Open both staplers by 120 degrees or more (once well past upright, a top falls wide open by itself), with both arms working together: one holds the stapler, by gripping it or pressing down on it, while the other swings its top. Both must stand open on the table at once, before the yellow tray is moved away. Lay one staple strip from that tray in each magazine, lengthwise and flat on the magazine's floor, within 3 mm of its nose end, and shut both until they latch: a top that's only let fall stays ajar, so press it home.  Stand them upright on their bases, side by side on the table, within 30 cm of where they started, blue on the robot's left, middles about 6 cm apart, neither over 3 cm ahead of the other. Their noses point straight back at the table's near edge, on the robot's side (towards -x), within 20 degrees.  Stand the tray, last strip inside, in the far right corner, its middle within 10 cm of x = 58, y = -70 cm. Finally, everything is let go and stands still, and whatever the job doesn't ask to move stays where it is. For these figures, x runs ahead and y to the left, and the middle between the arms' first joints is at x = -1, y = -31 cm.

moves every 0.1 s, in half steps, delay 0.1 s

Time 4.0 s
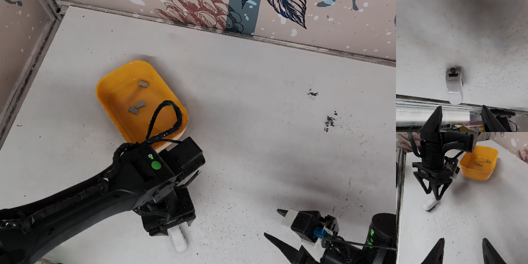C569 R535649262428551547555501583048 L490677262521590463593493535049

L478506468482498512500
L479506472486500511500
L483502479490500508500
L489500486493500506500
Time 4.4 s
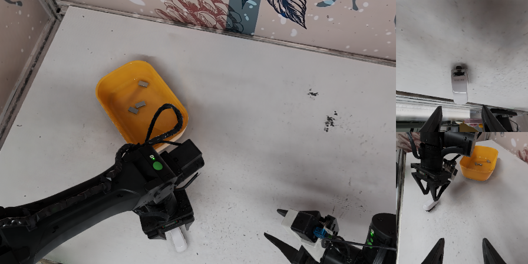C569 R535649262428551547555501583048 L488678259519589458593497536049

L494498493
L497500497
hold
hold
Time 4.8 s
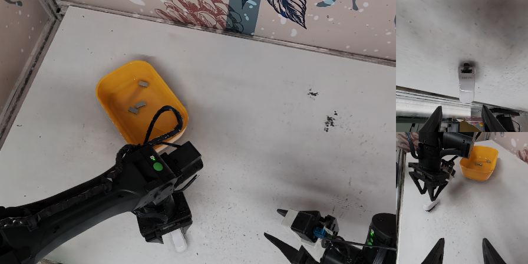C569 R535649262428551547555501583048 L487678258517588456593500536049

hold
L506512499500498500489
L510522498500496500489
L514528497502496500494
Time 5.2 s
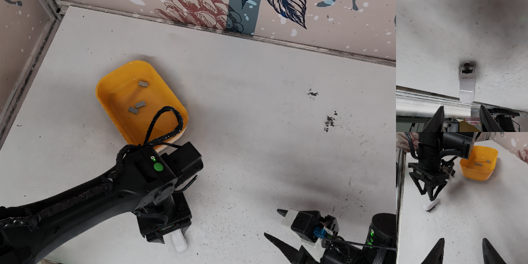C569 R535649262428551547555501583048 L487679257516588455593501537039

L516526500503494497500
L519522502505496495500
L517520504505496495500
L511524504
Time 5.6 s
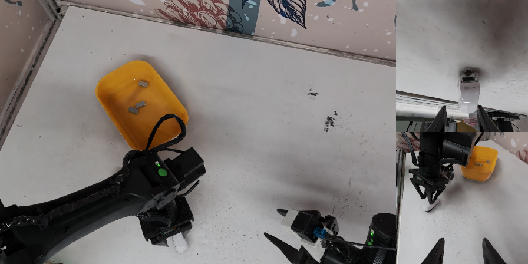C569 R535649262428550547555501583048 L488682256518588455592501539039

L506528501
L500530498
L498526500
L504514509
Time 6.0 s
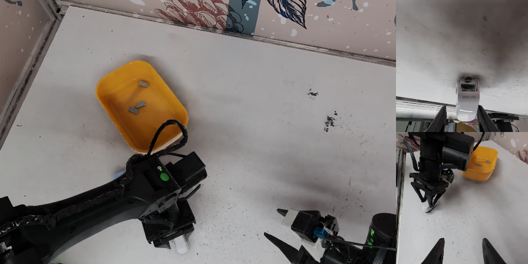C569 R535649262428550547555501583048 L489685254518587454592501539039

L507504515507500496500
L505504513507500496500
L505502513508500498500
L505502513506500499500
